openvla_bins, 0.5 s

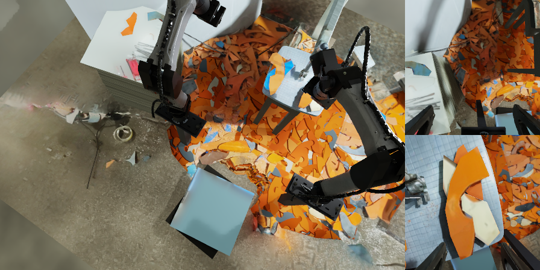R 410 -141 898, 25 1 97, 72 66 -19, 64. L 15 -404 841, 24 -13 96, 85 51 -14, 93. Camera 1420, 0 -28 -96

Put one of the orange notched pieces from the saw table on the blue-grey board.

119 125 135 129 130 130 174 128 128 128 128 128 128 255
